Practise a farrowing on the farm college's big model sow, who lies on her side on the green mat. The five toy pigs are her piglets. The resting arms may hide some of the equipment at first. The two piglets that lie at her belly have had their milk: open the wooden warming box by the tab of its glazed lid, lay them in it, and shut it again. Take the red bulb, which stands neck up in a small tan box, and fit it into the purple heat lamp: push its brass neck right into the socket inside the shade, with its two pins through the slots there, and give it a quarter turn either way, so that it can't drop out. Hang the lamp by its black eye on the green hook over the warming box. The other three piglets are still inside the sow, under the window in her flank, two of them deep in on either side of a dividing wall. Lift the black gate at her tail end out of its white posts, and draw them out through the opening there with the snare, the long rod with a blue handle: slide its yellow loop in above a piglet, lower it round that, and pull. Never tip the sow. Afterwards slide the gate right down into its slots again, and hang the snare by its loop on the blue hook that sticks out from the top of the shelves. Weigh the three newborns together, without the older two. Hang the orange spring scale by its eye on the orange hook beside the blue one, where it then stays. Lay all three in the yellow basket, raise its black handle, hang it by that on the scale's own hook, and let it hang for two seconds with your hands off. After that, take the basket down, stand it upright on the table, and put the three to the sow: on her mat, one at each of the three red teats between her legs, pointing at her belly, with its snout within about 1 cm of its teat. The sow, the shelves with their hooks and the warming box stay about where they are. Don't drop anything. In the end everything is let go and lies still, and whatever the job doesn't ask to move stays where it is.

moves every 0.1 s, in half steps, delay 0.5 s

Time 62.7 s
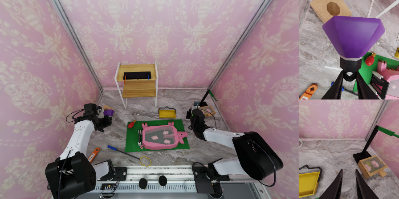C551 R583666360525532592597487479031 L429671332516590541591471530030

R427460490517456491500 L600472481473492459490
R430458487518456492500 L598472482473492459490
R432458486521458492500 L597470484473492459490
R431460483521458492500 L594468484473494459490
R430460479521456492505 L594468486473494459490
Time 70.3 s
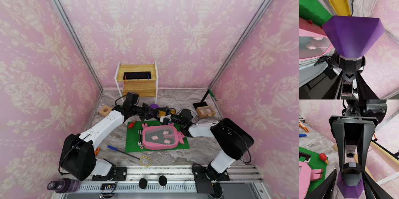C551 R508649340406498533524428565060 L511644334589544511526430567030

R503504508500506500482
R503504508500506500482
R503504508500506500482
R503504506500504500482
R503504506500504500491
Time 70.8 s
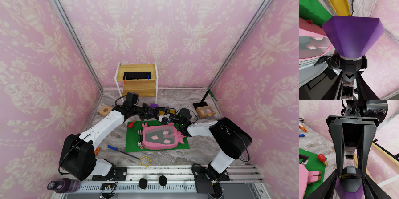C551 R506649341406497533524427564054 L511644334589544511526430567030

R503504506500504500491
R503504506500504500491
R503504506
R503504506
R503504506
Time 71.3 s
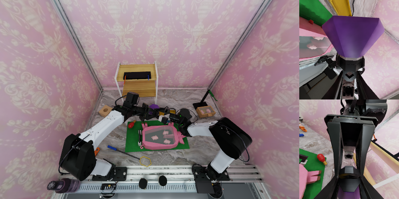C551 R506649341406497534525427564040 L511645334589544511526431567030

R502504504
R502504504
R502504504
R502504504
R502504504
R502504504
R502504504
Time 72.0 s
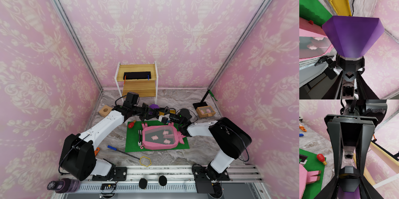C551 R506649341406497534525427563040 L511645334589544511527431567030

R502504504
R502504504
R502504504 L501498501500500500523
R503504503 L501498501500500500523
L500498503500500500516
R500492492
R498488487503492500490
R497488483504490501490
R497486483504490501490 L486496501
R497482483506490503490 L472490498
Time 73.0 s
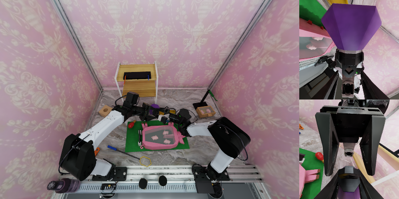C551 R507650344408498538528428563040 L511644334589544511526430566051

R495482482506490503490 L447482492
R495482482506490503490 L426476489502502504500
R496482480506488503490 L420492478510506512500
R496482480506488503490 L424514468519514520500
R495482479506488503490 L432544456527520527500
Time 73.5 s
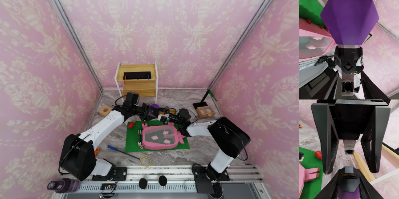C551 R507651344408500540528428564040 L511644334590543510526429566051

R495482479506488503490 L435560456532522533500
R495482479506488503490 L433568457537522537500
R495482479506488503490 L430578457537520540500
R495482479506488503490 L428582460537520542505
R496484480506488503490 L429582462537520542505
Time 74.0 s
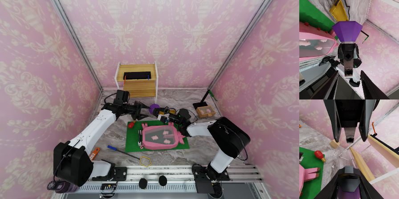C551 R507651345409500540528428564040 L498640334588545514529425560051

R497484483504490504490 L429582464540520542500
R498482487504492504490 L429580467540520542500
R500484492504496504490 L432580473540520542500
R500484492504496504490 L435578478540520542500
R501484493504496504490 L439578484538520544500
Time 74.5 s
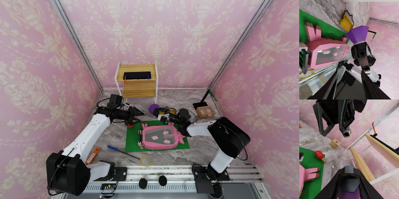C551 R507651344408500539528428564040 L486647328581556517548420536054

R501484493504496504490 L442574492541520544500
R501484493504496504490 L446570502544520544500
R501484493504496504490 L449570508545520542500
R501484493 L451570515545520542500
R500486494 L453568522545518542500
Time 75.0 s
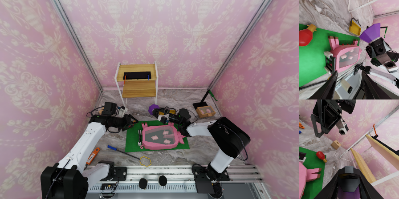C551 R506651343407500537526428564040 L475658323571566525566425509056

R501488496 L456564527545518542500
R501488496 L459560530545518542500
R501488496 L462556533544516541500
R501488496 L462552533544514538500
R501488496 L464548530541514535500
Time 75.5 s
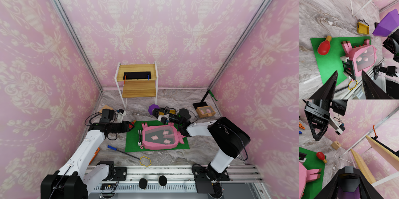C551 R506651343407499537526428564040 L467668323561571536579441482056

R501488496 L466546528537512534500
R503490497 L467542527534510531505
R503490497 L470542524528508529505
R501492499 L474536517519506523500
R503492500 L478532512516504521500
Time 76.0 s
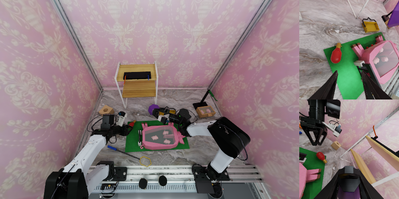C551 R506651343407499536526428564040 L463678327552571548585464461056

R503492500 L479530511513504518500
R503494500 L479534505509502517500
R501494501 L477536504509502517500
R501494501 L479534502509502517500
R501494501 L480534501508500515500
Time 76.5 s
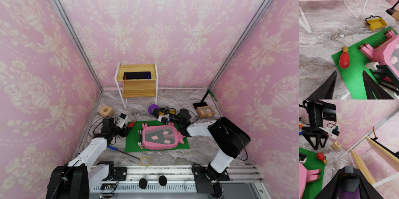C551 R506650342407498536526427564040 L459682332547567558585484450060

R501494501 L483532501503500514500
R501494501 L484528499500498511500
R501494501 L486526495499498510500
R501494501 L486526492497496509500
R501496501 L487528491496496507500
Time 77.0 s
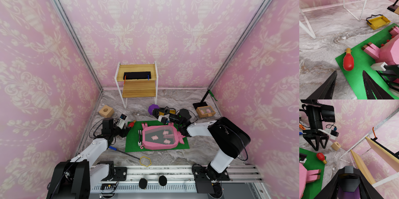C551 R506650342407498535526427563040 L458684333545564562584493446060

L487528491493496507500
L487526491493496507500
L487526491493496507500
L487526491493496507500
L487526491493496507500
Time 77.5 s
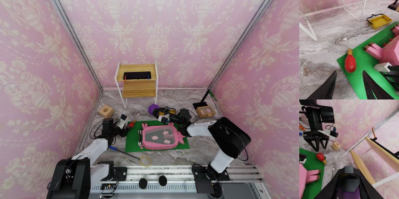C551 R506649342407497535526427563040 L458685335545563564583498444060

L487526491493496507500
L487526491493496507500
L490524490493498505500
L493520490494498503500
L497512494
L498506496
L500504497
L500504497
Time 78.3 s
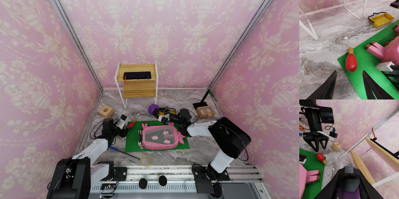C551 R506649342407497535526427564040 L457686334543564564584499445060

L500504497
L500504497
L500504497
L500504497
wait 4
R501500501496502502490 L507506507
R504498501492504503490 L517514513
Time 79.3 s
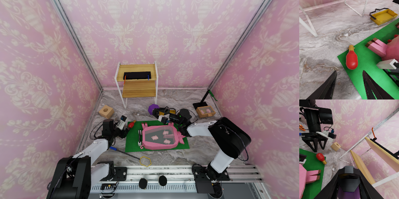C551 R506649342407497535526427564040 L456688333542566563584499446060

R509498503482508508490 L525520520
R513496504472510512490 L529520524
R519494506462514517490 L524516530
R522492509456516522490 L520512535506496497500
R523492510451518523490 L515506533506496497500
R523494510449520523490 L514500532507496498500
R523496510447520525490 L514492532508498497500
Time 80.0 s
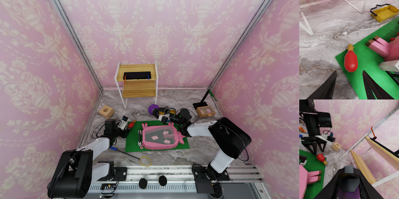C551 R507649342407497536528431567040 L458692334542567561583499445060

R522502512446520523490 L514490532508498497500
R520508511443518523490 L511486529508498497492
R519512509441518522490 L509486522506498497492
R520512508441518522490 L508486518503498497485
R520512508441518522490 L506486517503498497485
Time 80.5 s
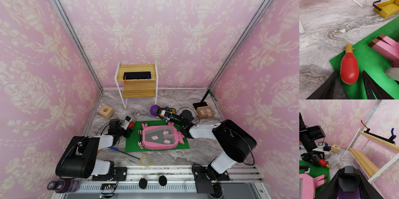C551 R510647343411495545542454578040 L461698337541569560583498445060

R520514508440518521490 L508486515503498497485
R520518508440518521490 L508490512503498497485
R519520506440518521490 L508490512503498497485
R519520506440518521490 L508490512503498497485
R519518506440518521490 L506490511503500497492
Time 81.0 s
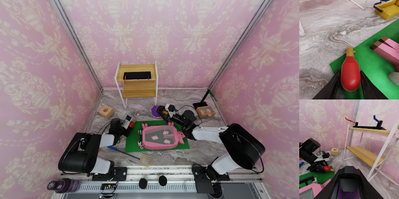C551 R514644345417497555555486582040 L461698339541567562584500445045

R519514506441518522490 L506490511503500497492
R519508509443518523490 L506490511503500497492
R517502511444518522490 L509490511
R517498513446520523490 L509476511
R520496513446520523490 L506462511
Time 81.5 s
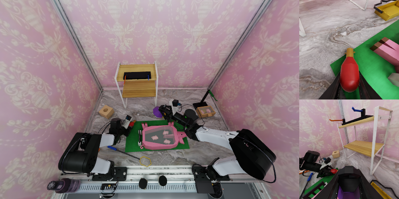C551 R519644346423505563563521575040 L461698339541567562584500446036

R522498512447520522490 L509434511
R522500512447518522490 L512406508504502496490
R523500513448518520490 L533400500509508487490
R523500513451518520490 L552414488509516478490
R516502506464514513490 L547454481501516482490
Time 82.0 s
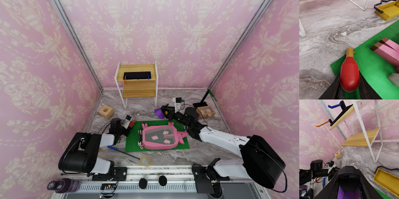C551 R522644347428516567564552556040 L461697339541567562584500446036

R514500505468512511490 L559460478503522476490
R514498505471512511490 L571450479512526470490
R513492507478510509490 L564448483515524473490
R513488507479508511490 L570438483520526470490
R512488505478508509490 L574430484523528467490
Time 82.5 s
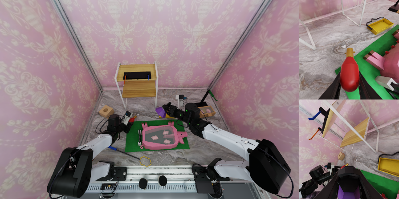C551 R525644348432527568559574531040 L465683341545561565582500443036

R512486505478508509490 L583424481525530464490
R510486504479508511490 L586422481527532462490
R507488501481506509490 L579424483527530462490
R507490501482504508490 L572428485524528465490
R504488501486502506490 L566436485521526468490
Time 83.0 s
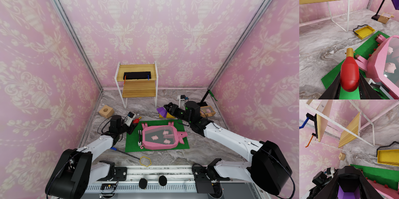C551 R527645349434534567556582513040 L475679337560553560574492433036

R504488501490502505490 L557438485519522471490
R501490501494500503490 L542448487516518477490
R500488500 L535454489513516480490
R499486501 L529460489513514483490
R500484503 L531466488512514484490
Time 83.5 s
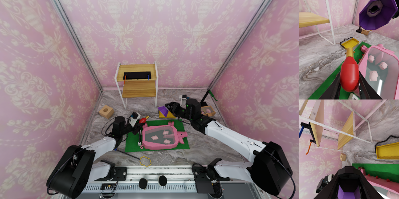C551 R529645350436539566551586500040 L488671334577534554560489421036

R500484503 L524470489509510487490
R500484503 L521470489508510488490
R499484504 L519472488508510488490
R499482504 L522474488508510488490
R499484504 L522476488507510490490
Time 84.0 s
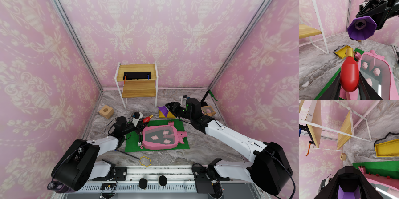C551 R529645349436541565550586495040 L495665333584522549552488416036

R499484504 L521476489507510490490
R500484503 L514476491505508491490
R500484503 L512480492505506491490
R500484503 L510482493505506494490
R500484503 L510484493505506494490
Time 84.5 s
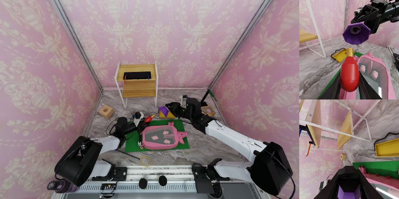C551 R529645349436541565550587495040 L498663333587517547549489413036

R500484503 L507486493504506496490
R499486501 L507486493504504496490
R499490501 L507486493503504497490
R499496499 L507486493503504497490
L505486494503504497490
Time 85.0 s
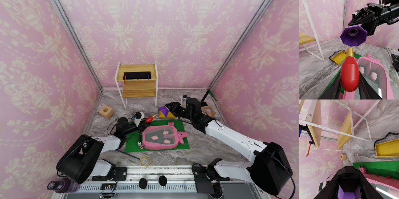C551 R529645349436541565550587495040 L499662332588514545547489412036

L505486494503504497490
L505486494503504497490
L505486494503504497490
L505486494503504497490
L505488494503504497490
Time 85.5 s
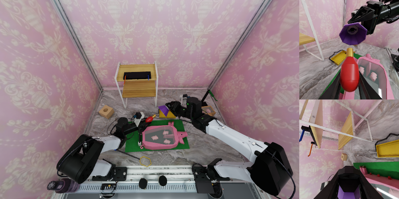C551 R529643350435540565549587496040 L500662332588513545547489412036

L504488496
L503488497
L503488497
L503488500
L503488500
L503488500
L501488499
L503488500
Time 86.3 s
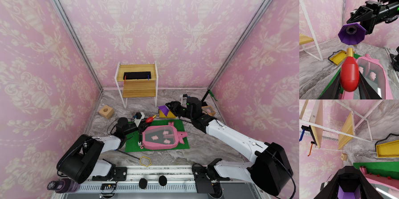C551 R529643350435540565550587496040 L500661331589513544545489412036

L501488501
L500488500
L500488500
L513484504506498497490
L523482508506496497490
L536476514508490497490
L543470527511486497490
L542468537511482497490
L536470541510482498490
L527472541507484498490
L523476540504486498490
L517486535500488500490
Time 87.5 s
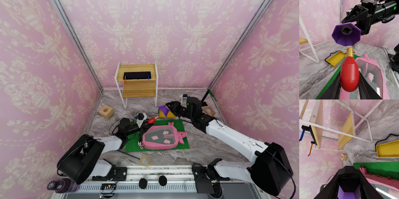C551 R529643350435540565550587497040 L505661329590513542543490410036

L514494529499490501490
L512498525497492503490
L514496524497494503490
L512496522499494501490
L512496522499494501490
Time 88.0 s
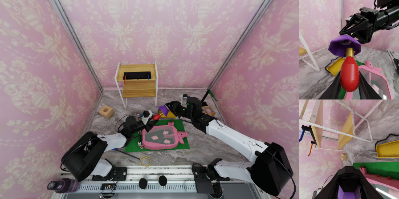C551 R529643350435540565550587497040 L512655333588509546547495412036

L512498522499494501490
L509498519499494501490
L506498517499494501490
L502502515
L502502515
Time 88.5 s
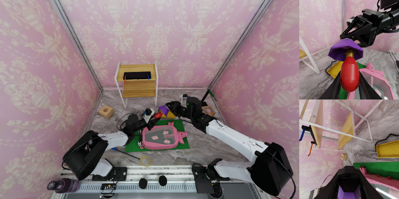C551 R529643350435540565550587497040 L515653336588509547548495412036

L502498515
L502498515
L502498515
L501498514
L501498514
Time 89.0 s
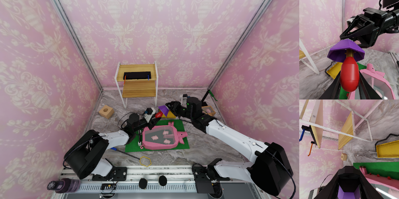C551 R529643350435540565550587497040 L516653336587510548548494413036

L501498514
L501498514
L501498514
L502498513
L500500508
L502502504
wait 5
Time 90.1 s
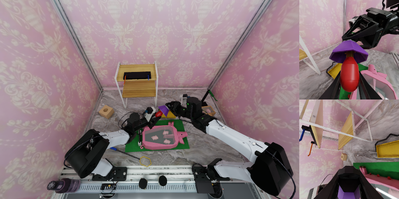C551 R529643350435540565550587497040 L516653338586510549550495414036

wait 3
L499500501
L500500503500502497490
L500500506
L500498506
L501490501503502494490
L500486500504502493490
L501484501504502496490
L504486501504502496490
L506484503504502496490
